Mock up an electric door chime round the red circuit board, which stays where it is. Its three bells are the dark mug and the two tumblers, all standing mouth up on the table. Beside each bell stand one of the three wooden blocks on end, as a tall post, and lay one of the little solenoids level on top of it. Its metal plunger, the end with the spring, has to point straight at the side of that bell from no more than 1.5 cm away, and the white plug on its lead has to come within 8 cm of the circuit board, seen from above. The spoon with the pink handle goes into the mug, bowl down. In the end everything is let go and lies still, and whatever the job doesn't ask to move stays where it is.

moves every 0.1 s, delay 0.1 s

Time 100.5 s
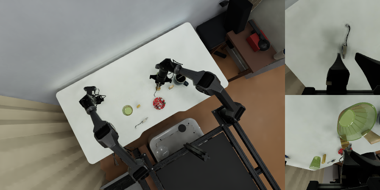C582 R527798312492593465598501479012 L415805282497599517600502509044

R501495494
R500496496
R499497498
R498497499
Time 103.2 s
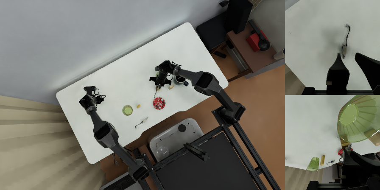C582 R527802309493593463598500481012 L415805282497599517600502509044

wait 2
L499508501
L498515503
L497521503500500501500
L498527502
L498525501500499501500
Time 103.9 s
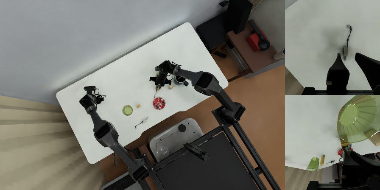C582 R527802309493593463598500481012 L414808283497598517600502509044

L497520502
R499500500500500500527 L497513502501500501460
R500500500500500500527 L498508501501500501460
R499500500500500500520 L498506501501500501471
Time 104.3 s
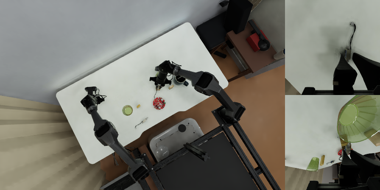C582 R527802309493593463598500481027 L414813283496598517600502510021

L499505501501500501489
L500506500500500500490
L500506499500500500490
L500505499
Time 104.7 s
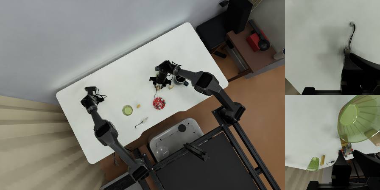C582 R527802309492593463598500481038 L414813284496598518599503510011

R501491500 L503496497
R501483501 L506487495499501499490
R505468502 L515474493499506499490
R508453504 L522462494499510500490
R523446509 L534453495500517502490
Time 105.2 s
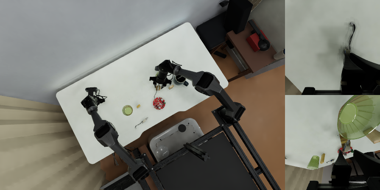C582 R526797309492592463598501482038 L416810281497599517600502507011

R539447513 L544450496501522502490
R548460514500500498540 L545458497502522502490
R549471514500499498540 L541466498502520502490
R547477512500499498540 L537473497501517502490
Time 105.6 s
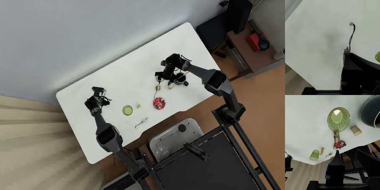C582 R534783312491592463598502480053 L426797279500598517599502488011

R533485507500499498527 L525482499501512502490
R533488507500499499514 L525485499501512501490
R538490508 L529487497501513501490
R545490511 L535486496500515501490
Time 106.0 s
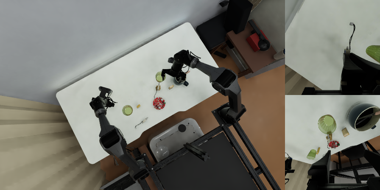C582 R547777315492592462598501480099 L436791278502598518596504471011

R534492510 L526488498500511501490
R534495510 L526491498500512501490
R537496510 L529493497500513501490
R544497512 L534494496500516501490
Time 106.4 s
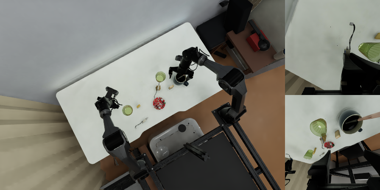C582 R558776317492592461598500480099 L445788276504598517591504459011

R533498511 L526495498500512500490
R533499511 L526495498501512500490
R537501512 L528496497500513500490
R544502513502499499500 L533496496500515501490
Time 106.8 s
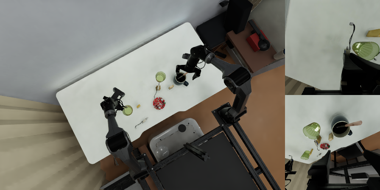C582 R569776320492592461598500480099 L453788275506598516584503446011

R534501510 L525496497500511500490
R533503510 L525497497500512500490
R536505510 L527497496500513500490
R543508512 L533498495500516501490
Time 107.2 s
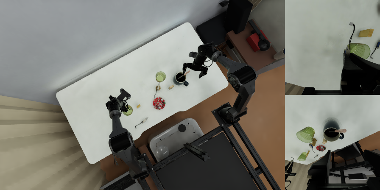C582 R578777323492592461598500480099 L460788274508599515577503437011

R545512513 L539499494500519501490
R543515512 L540499494501520500490
R534514509 L533499495501517500490
R527513505 L529499496501515500490
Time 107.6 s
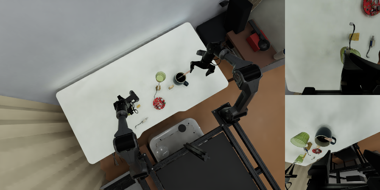C582 R592780328491592463598501480099 L472789272511599512562503421011

R522512503 L526500496500513500490
R519510502 L524500496500512500490
R517509501 L522500496500511500490
R514507500 L516499497500508500490
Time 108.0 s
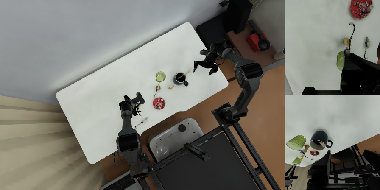C582 R598783329491592463598501480099 L480790271513599511550503413011

R510505499 L512500497500506500490
R507504498 L509502497499504500490
R506503497 L509504497499504500490
R506503497 L509505497498504500490
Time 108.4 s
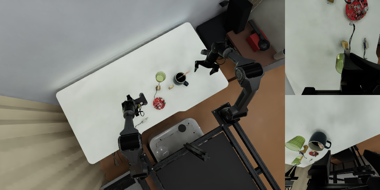C582 R599784330491593463598501480099 L483790271514599510545503411011

R505502498 L510507496498504500490
R503501499 L509508496497504500490
L507505497498504500490
L504503497499503500490
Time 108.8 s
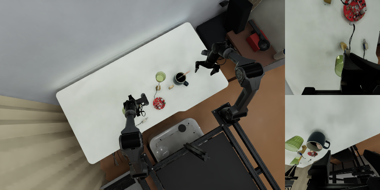C582 R601785329492592463598500481099 L485792271514599509543502410011

L503501498
L503500498
L503500498
L503500498
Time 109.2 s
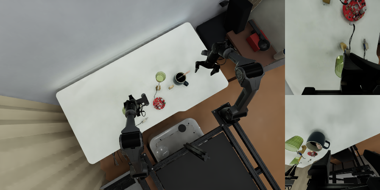C582 R601785329492592463598500481099 L485793271514599509541502409011

L502500497
L502500498
L501500498
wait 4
L500503500
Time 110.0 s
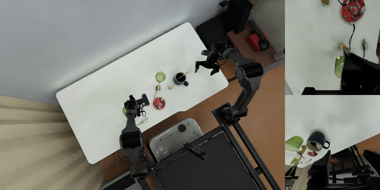C582 R601785329492592463598500481099 L486793271514599508540502409011

L500506500
L501509500
L501510499
L501510500500501500490
L501509500
L501507501
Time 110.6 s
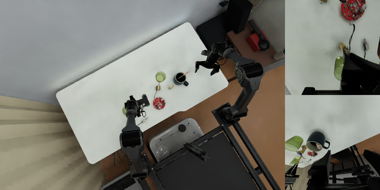C582 R601785329492592463598500481099 L486795270514599507539501408011

L501505501
L501503501
L501502501
L501502501
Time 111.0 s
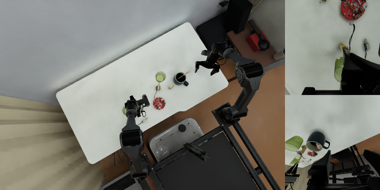C582 R601785329492592463598500481099 L486796270514599507539501408011

hold
hold
hold
hold
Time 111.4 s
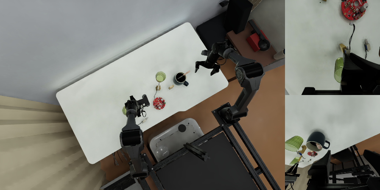C582 R601785329492592463598500481099 L486797270514599507539501408011

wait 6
L500500500500500500528
L500500500500500500528
L500500500500500500520
hold
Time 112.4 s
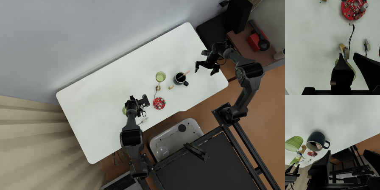C582 R601785329492592463598500481099 L486797270514599507539501408036

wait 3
L499492500501500500500
L499483500503500500500
L501474494506499504500
L503468489509497508500
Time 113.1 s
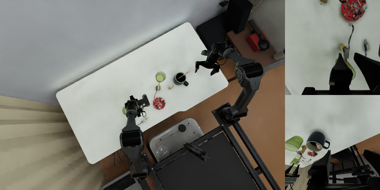C582 R601785329492592463598500481099 L486795270514599509539503408038

L509482479510495511500
L512499473509494512500
L514513470508492507506
L514518470507491501506
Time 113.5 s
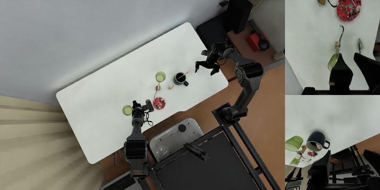C582 R601785329492592463598500481099 L490791262502598518542515410039

L514518473506489494500
L514516477505488490500
L511512484504490491500
L509512486501490490500
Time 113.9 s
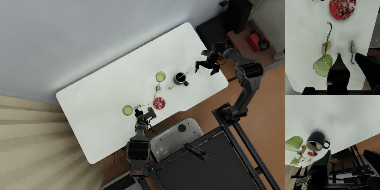C582 R601785329492592463598500481099 L494797252504597523551518416043

L508512487499489489500
L507512487497490489500
L505509489497492491500
L503509491497494493500
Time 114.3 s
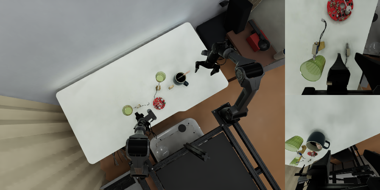C582 R601785329492592463598500481099 L498801248511596524561512422043

L502509494497494494500
L501509495497494494500
L501509495497495494500
L501508496497495495500
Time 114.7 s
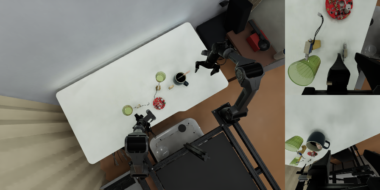C582 R601785329492592463598500481099 L499803246516596522567506426043

L501507497498496496500
L501504499499497497500
L500502501
hold
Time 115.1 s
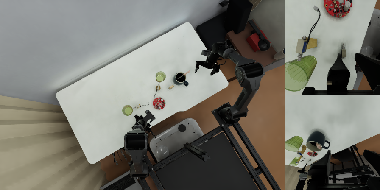C582 R601785329492592463598500481099 L500805245519596520569502427043

L498500501
L498500501
L499500501
hold
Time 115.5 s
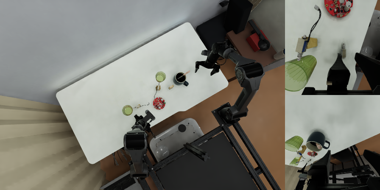C582 R601785329492592463598500481099 L500805245519596520569501428043

hold
hold
L501508502
L502515504500499499500
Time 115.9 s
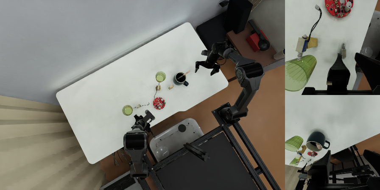C582 R601785329492592463598500481099 L500806245520596520570501428043

L502520506
L502520507
L502516507502499501500
L502513506
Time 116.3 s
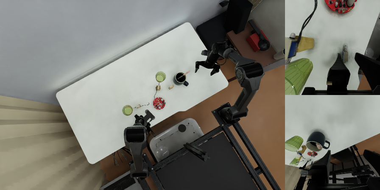C582 R601785329492592463598500481099 L500812245521596519571499429043

L501507505502500502460
L502503503501501501460
L502500502501502501472
L502500502501502500490
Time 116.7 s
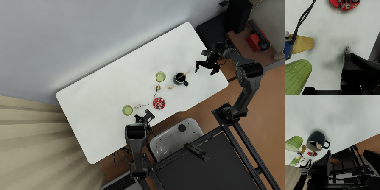C582 R601785329492592463598500481099 L500815246519596521572501430012

L502500502500502500489
L502500502500501500489
L500491500502501501490
L498482497503501501490
L505469506505504504490
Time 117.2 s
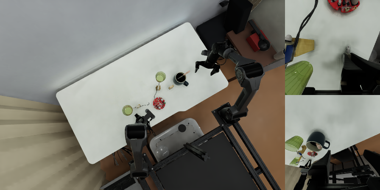C582 R601785329492592463598500481099 L501815247520596521571501430012

L511460513507506507490
L520455522507507509490
L525453528507507509490
L529456535505504508490
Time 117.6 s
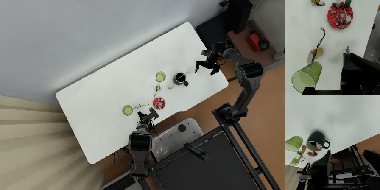C582 R601785329492592463598500481099 L505802253515595529565513425012

L532457541505501506490
L530467538502498504490
L527476534500497502490
L525482531498498501490
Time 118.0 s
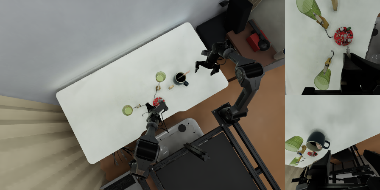C582 R601785329492592463598500481099 L516790267509594534562521424012

L516491519497498501490
L516496518496498500490
L519498522496497500490
L525497529495496499490
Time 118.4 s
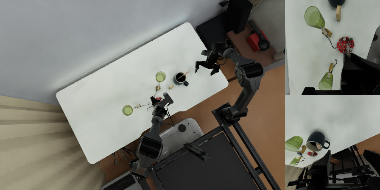C582 R601785329492592463598500481099 L522787276508594532563520425012

L518497520496497499490
L518498520496497499490
L520499523495497498490
L525498529495496497490
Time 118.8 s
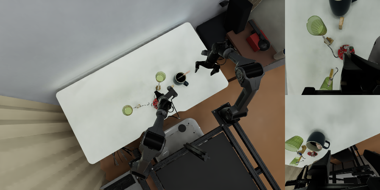C582 R601785329492592463598500481099 L529787285508595529566517427012

L518497519496498498490
L518498519496498497490
L521499523496498496490
L523499526496497495490
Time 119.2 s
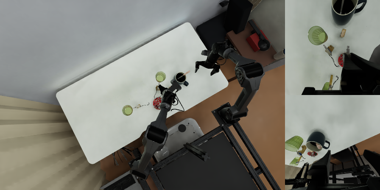C582 R601785329492592463598500481099 L536787293510596526569512428012

L523499523496498495490
L520499519497498495490
L516499515497499495490
L513499512498499496490
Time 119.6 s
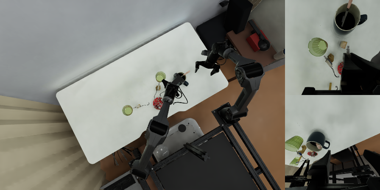C582 R601785329492592463598500481099 L544788302515596524572506430012

L510498509498500497490
L507500507
L505501505
L504502504499500499490
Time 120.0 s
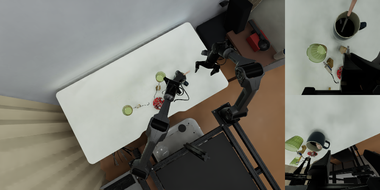C582 R601785329492592463598500481099 L547790305518596522572503431012

L504502504
L504502504499500498490
L504501504
L503499503
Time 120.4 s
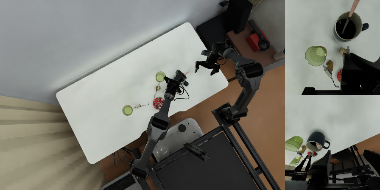C582 R601785329492592463598500481099 L548792307518596522572502431012

L501497501
L500496500
L500495500
L500495500
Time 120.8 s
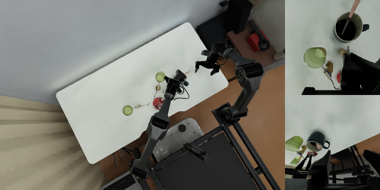C582 R601785329492592463598500481099 L549793307519596521572501431012

L499495500
L499495501
L499495501
L499496502
L499497502
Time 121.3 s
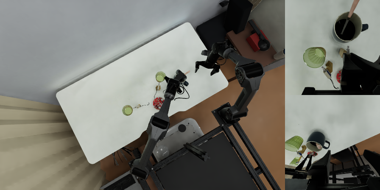C582 R601785329492592463598500481099 L549793307519596521572501430012

L499497502
L499498501
L499498501
hold
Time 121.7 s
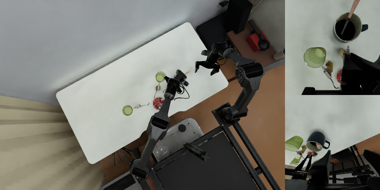C582 R601785329492592463598500481099 L549792307519596521572501430012

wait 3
L501505500
L501510500
L501512500
L502515500
L502515500
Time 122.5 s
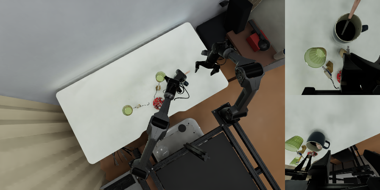C582 R601785329492592463598500481099 L549792307519596521572501431012

L502516499
L502516499
L502516500
L502514500
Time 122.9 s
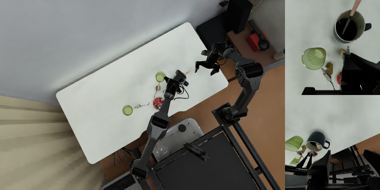C582 R601785329492592463598500481099 L549795307519596521572501431012

L502512499
L502509499
L502508500
L502507500
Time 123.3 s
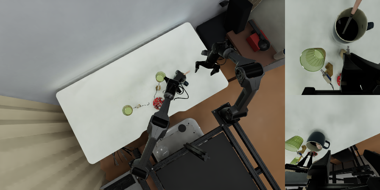C582 R601785329492592463598500481099 L549797307519596521572501431012

L502507499
L501506499
L501504500
L501503499
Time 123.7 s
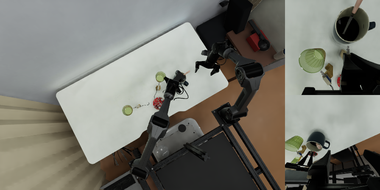C582 R601785329492592463598500481099 L549798307519596522572501431012

L501502498
hold
hold
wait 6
L499500500499500500528
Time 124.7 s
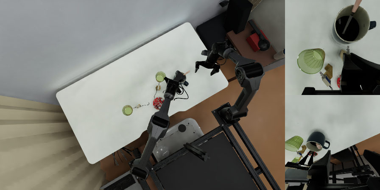C582 R601785329492592463598500481099 L550798307519596521572501431012

L499500500500500500528
L499500500500500500520
hold
hold
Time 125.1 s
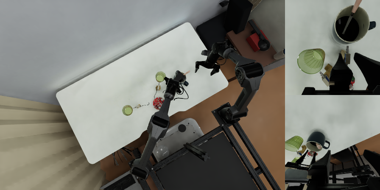C582 R601785329492592463598500481099 L550798307519596521572501431038

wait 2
L499493499
L499484499
L499471493502500499500
L499461486503501499500
L502466475502502499500
